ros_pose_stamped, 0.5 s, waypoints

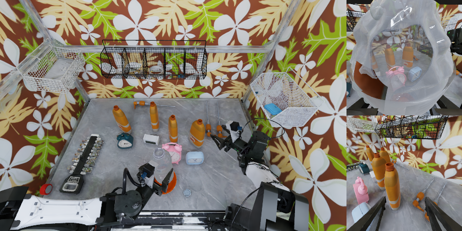R 355 -279 181, 75 63 -18, 64 -77 -1, 79. L 172 -17 219, 84 -53 -10, -53 -85 3, 73. Camera -44 -58 800, 63 0 -78, 0 -100 0
right_pose: {position: {x: 0.3550, y: -0.2792, z: 0.1808}, orientation: {x: -0.722, y: -0.260, z: -0.602, w: 0.221}}
right_gripper: {position: 0.0789}
left_pose: {position: {x: 0.1718, y: -0.0171, z: 0.2188}, orientation: {x: 0.717, y: -0.193, z: 0.641, w: 0.195}}
left_gripper: {position: 0.0728}

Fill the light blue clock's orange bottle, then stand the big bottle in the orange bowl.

right_pose: {position: {x: 0.3549, y: -0.2792, z: 0.1812}, orientation: {x: -0.722, y: -0.260, z: -0.602, w: 0.221}}
right_gripper: {position: 0.0801}
left_pose: {position: {x: 0.1723, y: -0.0112, z: 0.2072}, orientation: {x: 0.719, y: -0.190, z: 0.646, w: 0.175}}
left_gripper: {position: 0.0605}
